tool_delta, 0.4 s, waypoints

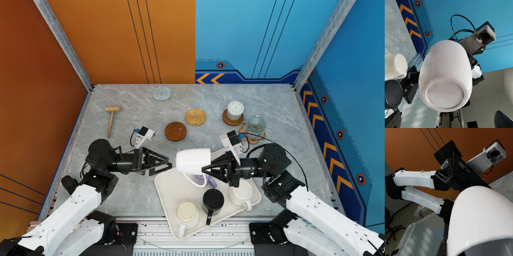R 37 567 231, -100 0 -2, -2 56 83, 7. L -83 585 257, 100 0 -1, 0 -97 -23, 92. Camera 847, 0 84 55, 100 0 0

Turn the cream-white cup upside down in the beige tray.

R500500500500500500493 L505497573499502500501
